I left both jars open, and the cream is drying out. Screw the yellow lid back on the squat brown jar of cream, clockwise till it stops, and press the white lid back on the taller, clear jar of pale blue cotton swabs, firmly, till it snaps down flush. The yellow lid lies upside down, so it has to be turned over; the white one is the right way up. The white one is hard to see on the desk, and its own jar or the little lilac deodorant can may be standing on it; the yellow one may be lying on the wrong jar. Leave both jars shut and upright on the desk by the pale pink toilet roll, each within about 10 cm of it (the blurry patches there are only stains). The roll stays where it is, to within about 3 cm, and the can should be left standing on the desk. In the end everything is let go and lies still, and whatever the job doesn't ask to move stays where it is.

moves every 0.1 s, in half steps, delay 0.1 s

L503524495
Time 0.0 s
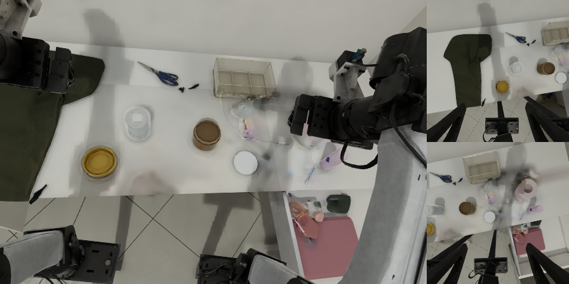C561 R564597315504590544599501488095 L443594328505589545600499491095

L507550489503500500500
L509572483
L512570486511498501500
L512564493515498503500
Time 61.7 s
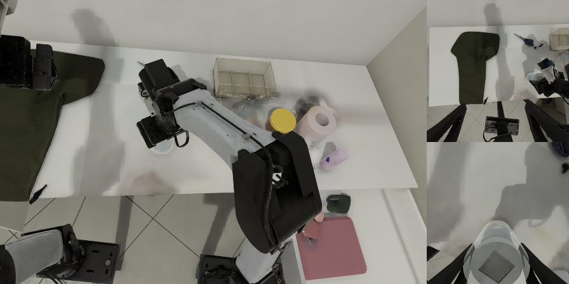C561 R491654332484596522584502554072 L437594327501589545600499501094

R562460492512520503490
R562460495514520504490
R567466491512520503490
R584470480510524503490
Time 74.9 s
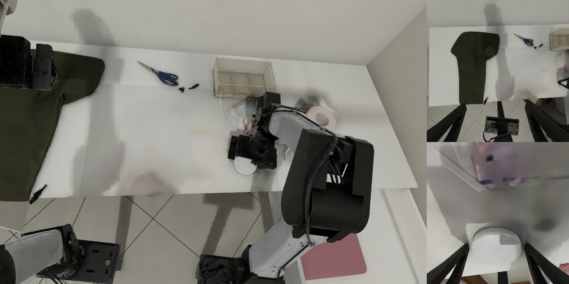C561 R553671325499600499598501482089 L437594327501589545600499501094

R500502500498500501460
R499504498498500501460
R500502497497500500460
R500502497499500498460
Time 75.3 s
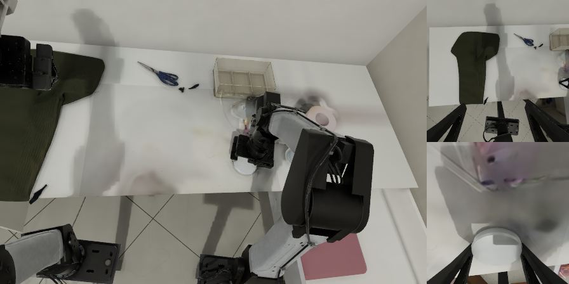C561 R552671325499600499598501482073 L437594327501589545600499501094

R502502499499500498460
R503502498
R502502499
R502478496
R503456498
R518422504500496500490
R531392511503494500490
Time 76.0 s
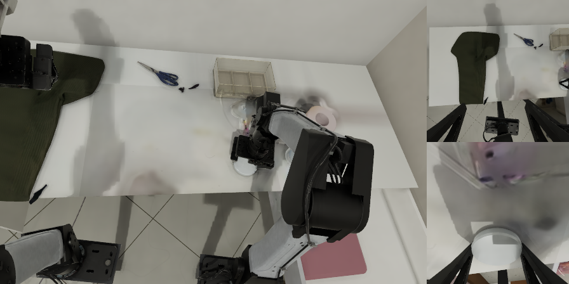C561 R553670324499600496598500482073 L437594327501589545600499501094

R560372519506488501490
R581364513506484501490
R595370507503480500490
R594378503501476502490
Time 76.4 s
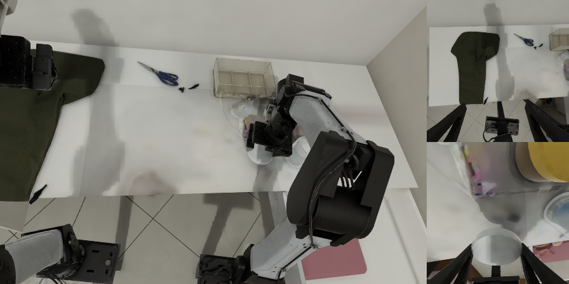C561 R564653329499600499599501485073 L437594327501589545600499501094

R588410499498476501490
R583444496497480502490
R565472489492482503490
R561480493495486504490
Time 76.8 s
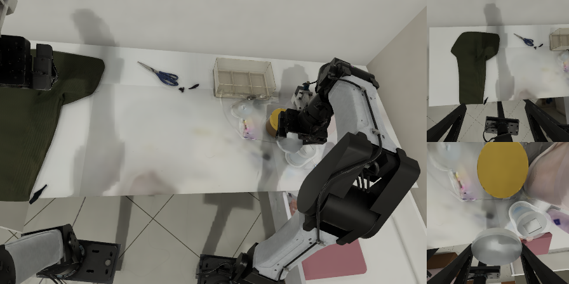C561 R578644331500600500600500490073 L437594327501589545600499501094

R557478501500488503490
R553476506503492500490
R547478504503492500490
R532478502503494500490
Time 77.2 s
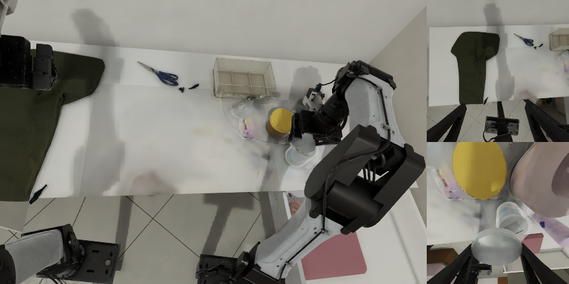C561 R588644332499600497600501493073 L437594327501589545600499501094

R527478502504494502490
R524478501506496501490
R524478501506496501490
R522478503506496501490
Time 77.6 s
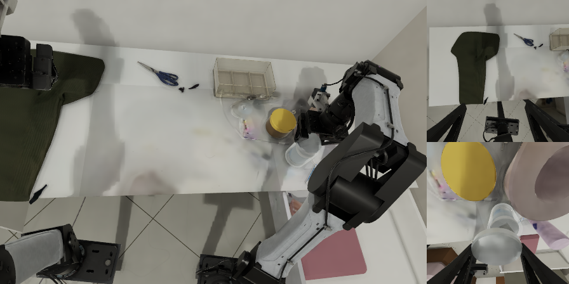C561 R591645332498600497600501494073 L437594327501589545600499501094

R524478504506496501490
R524478504
R520478502
R513478500
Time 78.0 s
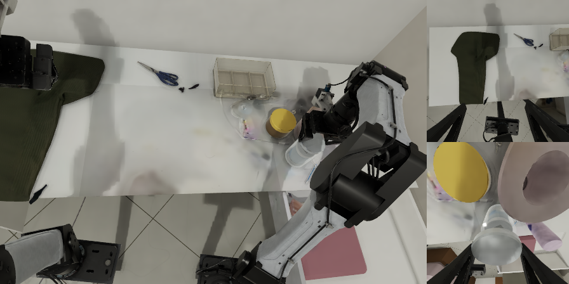C561 R594645333498600497600501495073 L437594327501589545600499501094

R507478499
R504478499
R506478501
R506478501
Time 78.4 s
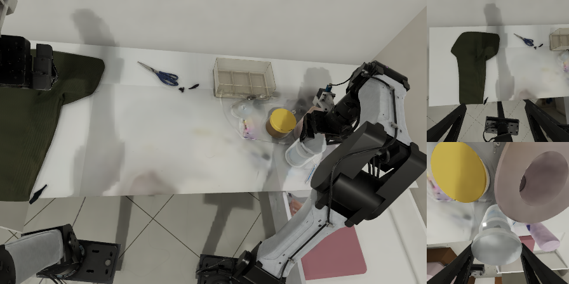C561 R595644333498600497600501495073 L437594327501589545600499501094

R506480501
R502486499
R497490500
R497492500
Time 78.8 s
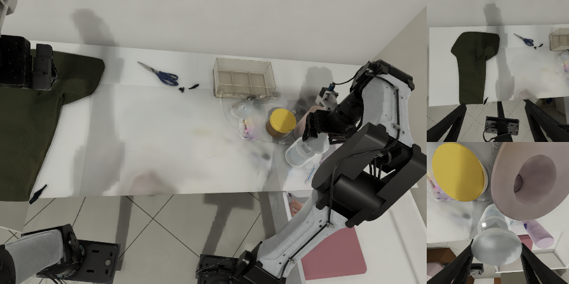C561 R596643333499600498600501496073 L437594327501589545600499501094

R497492502
R497492502
R497492502
R498492501
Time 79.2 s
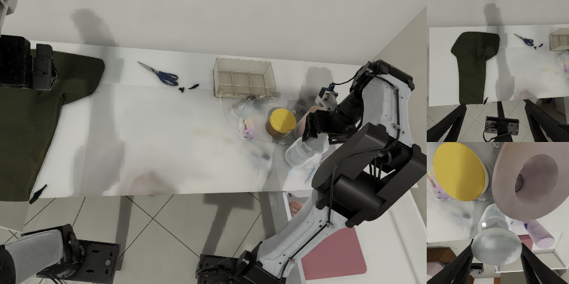C561 R595643333498600498600502496073 L437594327501589545600499501094

R498492501
R500492500
R500494500
hold
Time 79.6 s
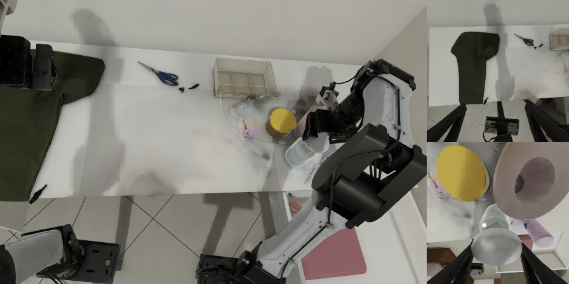C561 R595642333498600499600502496073 L437594327501589545600499501094

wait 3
R497510500
R493518498
R493518498
R496514498
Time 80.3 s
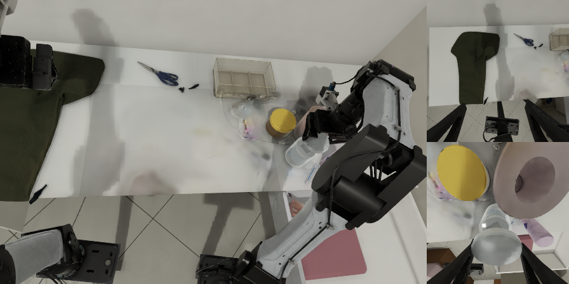C561 R595643332498600498600502496073 L437594327501589545600499501094

R500520503
R500530503
R498538501
R500540503
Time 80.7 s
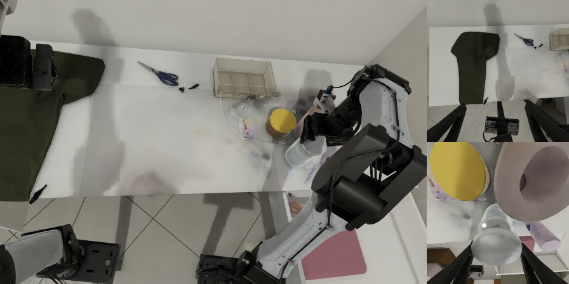C561 R595646332498600498600502496073 L437594327501589545600499501094

R502538506
R502538506
R502536506
R501538504
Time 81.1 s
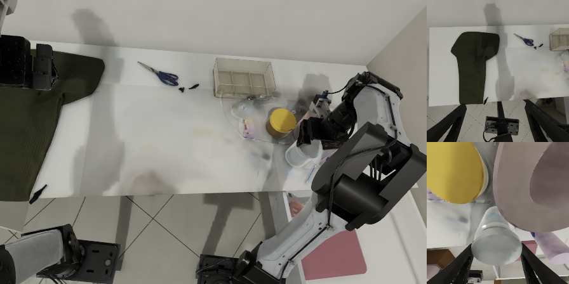C561 R595651332498600499600502496073 L437594327501589545600499501094

R500542500
R502552499
R502560499494502502490
R500570497494502502490
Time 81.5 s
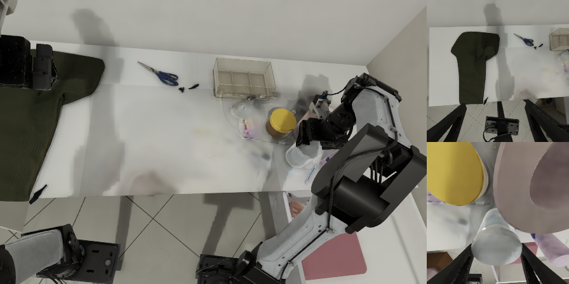C561 R595651332499600502600501496073 L437594327501589545600499501094

R499568498491500502490
R499568498491500502490
R500566497488502504490
R500566497488502504490
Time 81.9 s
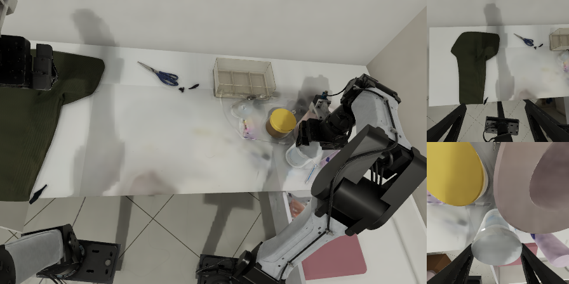C561 R595651332500600503600500496073 L437594327501589545600499501094

R500550497488502504490
R500532497488502504490
R500514497488502504490
R500498497490502503490
R502482499490502503490
R499468496491502502490
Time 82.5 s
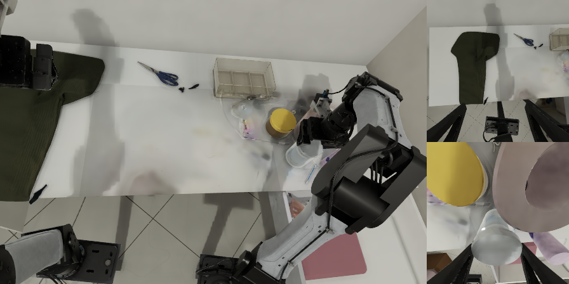C561 R595649333500600503600500496073 L437594327501589545600499501094

R498466494490502503490
R495472491488502504490
R494488489488502504490
R495506491488502504490
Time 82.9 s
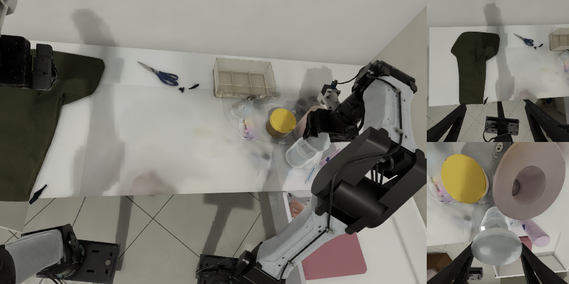C561 R596640334501600504600499496073 L437594327501589545600499501094

R494520489488502504490
R498520494490502503490
R500520497491502502490
R500520497491502502490
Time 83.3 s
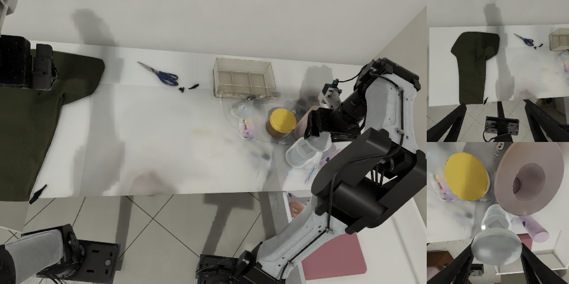C561 R595640332499600502600501496073 L437594327501589545600499501094

R502518499494500502490
R502514499
R501506502
hold
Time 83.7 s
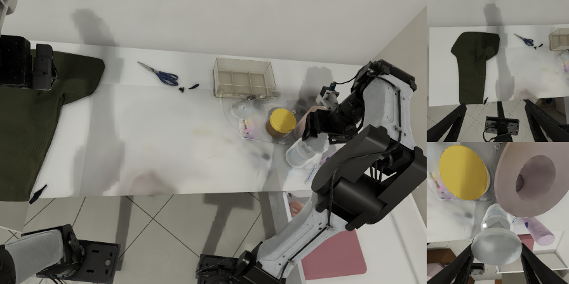C561 R595642332498600499600502495073 L437594327501589545600499501094

hold
R500512500
R500524500
R500538500
R498546497
R499546498
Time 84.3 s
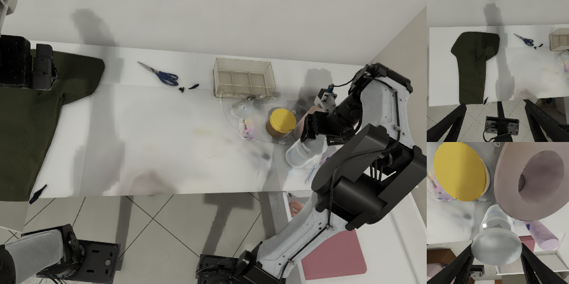C561 R594646332498600498600502495073 L437594327501589545600499501094

R503544500
R502540503
R502538503
R501538502
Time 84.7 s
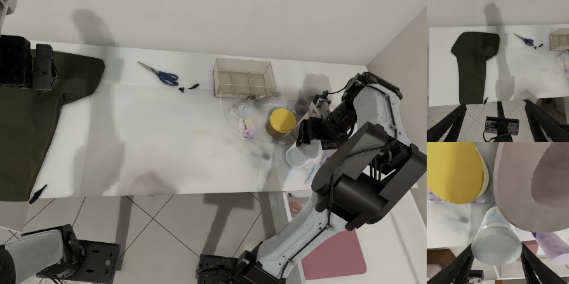C561 R595651332498600499600502495073 L437594327501589545600499501094

R499544496
R499552496
R499562496
R499570496
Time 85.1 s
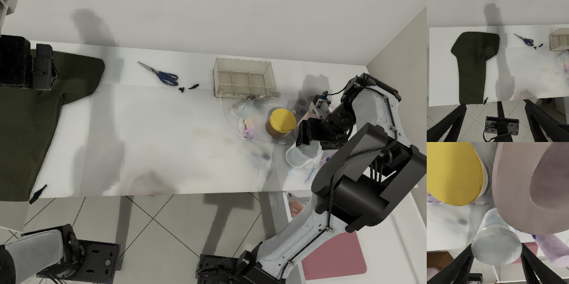C561 R595651332499600501600501495073 L437594327501589545600499501094

R499576496
R498570494494500502490
R499570496492500503490
R499570496492500503490
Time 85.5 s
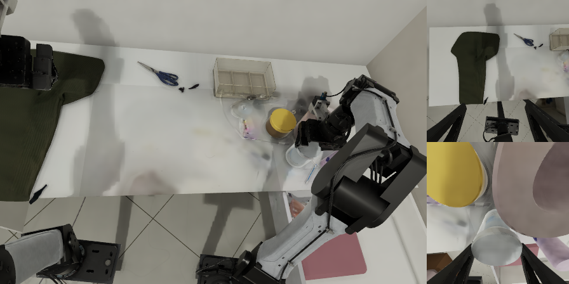C561 R594652332500600502600501495073 L437594327501589545600499501094

R499570496492500503490
R499552496492500503490
R499534496492500503490
R499514496492500503490
R499496496492500503490
R498476494494500502490
R498458494
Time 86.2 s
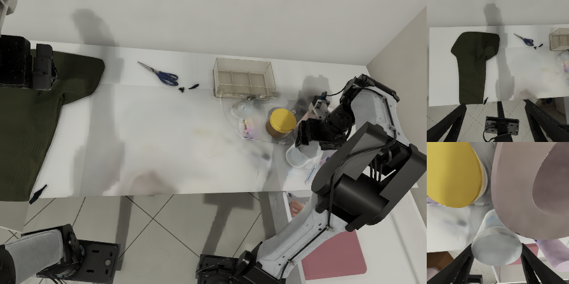C561 R595652333499600500600501495073 L437594327501589545600499501094

R498444494
R497440492
R494460489
R493478488
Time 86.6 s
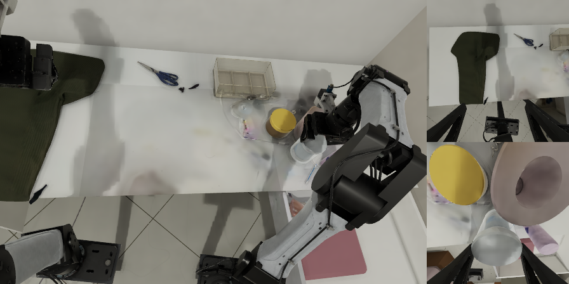C561 R596645333499600501600501495073 L437594327501589545600499501094

R493490488
R495492494
R498492497
R499490498
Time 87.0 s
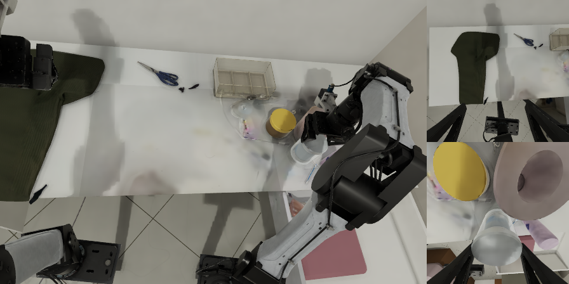C561 R595644332498600499600502495073 L437594327501589545600499501094

R499492498
R500492500
R500492500
R500492500
R500492500
R500492500
R500492500
R500492500
R500494500
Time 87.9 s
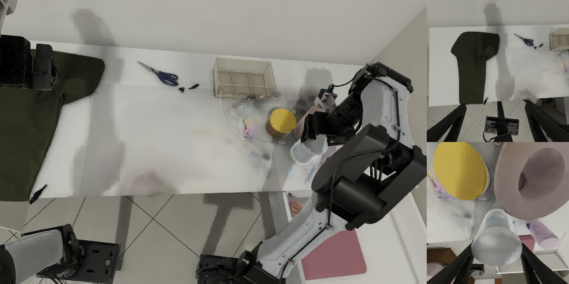C561 R595644332498600498600502495073 L437594327501589545600499501094

R500494500
hold
hold
hold
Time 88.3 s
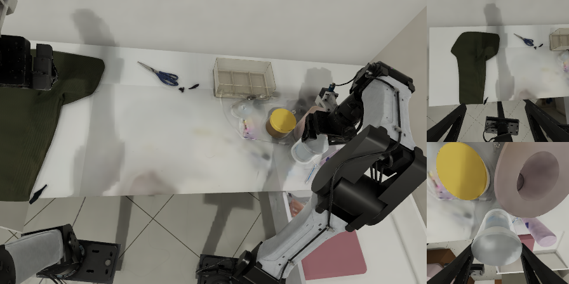C561 R595643332498600499600502495073 L437594327501589545600499501094

hold
R500516500
R500532500
R500544500
R500552500
R502544503
R504538505
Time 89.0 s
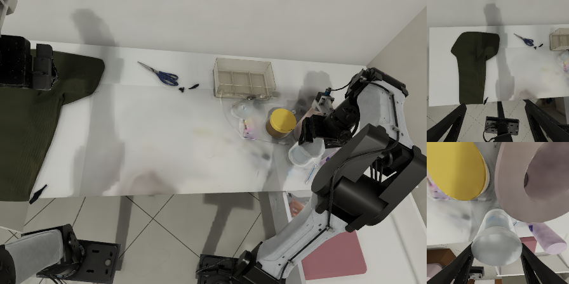C561 R594648331498600499600502495073 L437594327501589545600499501094

R502534503
R501534502
R500530500
R500526500
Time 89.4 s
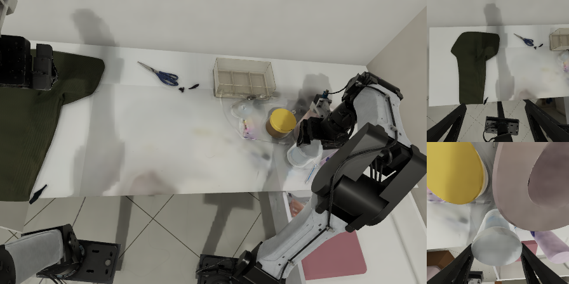C561 R595650332499600500600501495073 L437594327501589545600499501094

R499522498497500502522
R499520498497500502522
R498520497497500502520
R498520497
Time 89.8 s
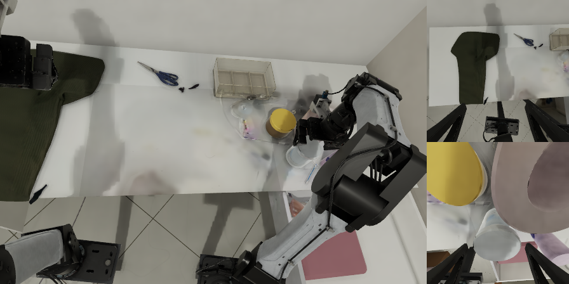C561 R595651332499600500600501495093 L437594327501589545600499501094

R498520497
R498518497
R499514498
R498494494
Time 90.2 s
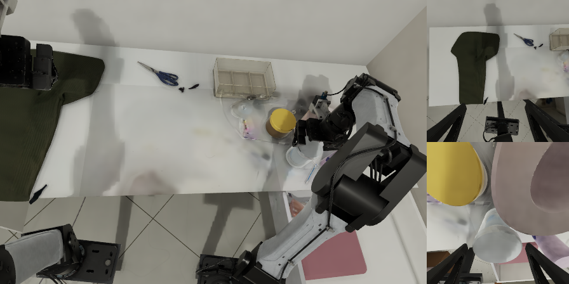C561 R595651332499600500600501495093 L437594327501589545600499501094

R495474491
R490444487498500501500
R487414490504498499500
R473386491518498494500
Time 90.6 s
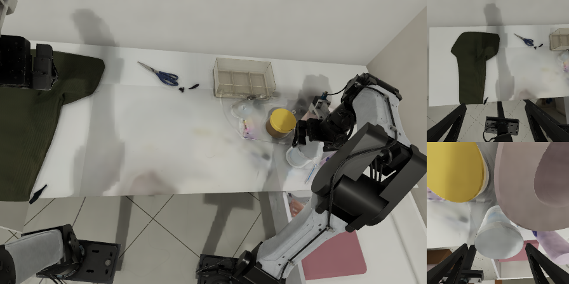C561 R594649331498600498600502495093 L437594327501589545600499501094

R456368489528496491500
R449374490533496490500
R451398490531496494500
R467446493517498499500
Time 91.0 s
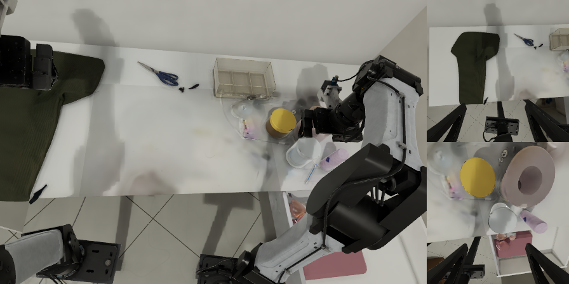C561 R589630330505599513600495497093 L437594327501589545600499501094

R480480498508500504500
R487494500
R490494500
R491492502
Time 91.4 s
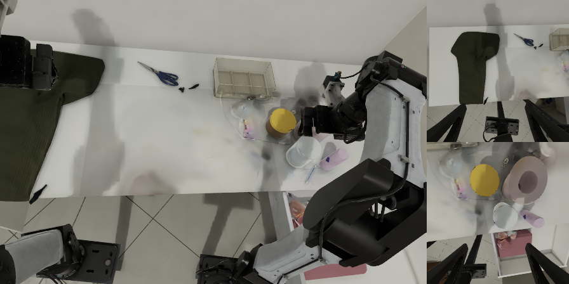C561 R587629329505599514600495497093 L437594327501589545600499501094

R491490502
R491490502
R493492501
R496492501
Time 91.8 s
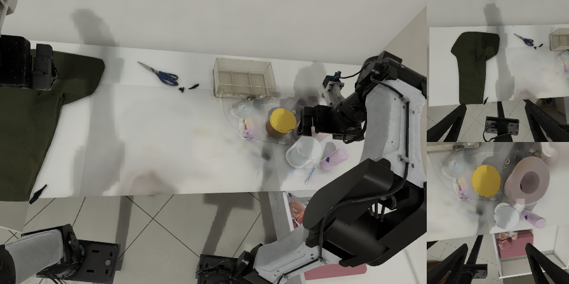C561 R586629329503599515600497497093 L437594327501589545600499501094

R497492500
R499494498
hold
hold
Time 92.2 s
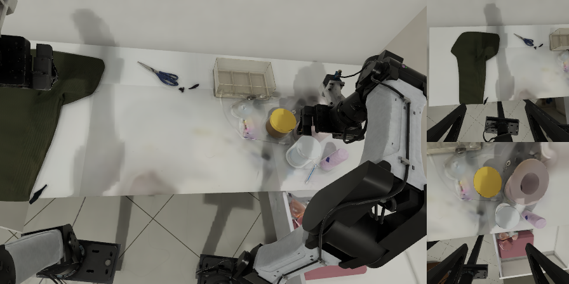C561 R586628329503599516600497497093 L437594327501589545600499501094

hold
hold
hold
hold
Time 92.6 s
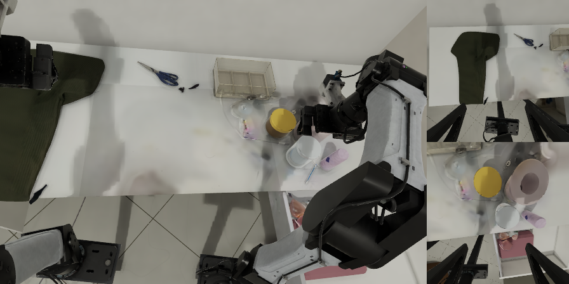C561 R586628329503599516600497497093 L437594327501589545600499501094

hold
hold
hold
hold
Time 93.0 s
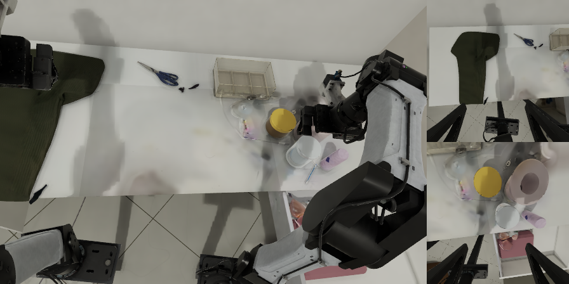C561 R586628329503599516600497497093 L437594327501589545600499501094

hold
hold
hold
hold
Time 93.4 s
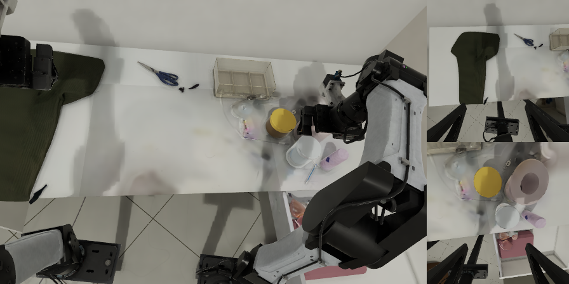C561 R586628329503599516600497497093 L437594327501589545600499501094

done
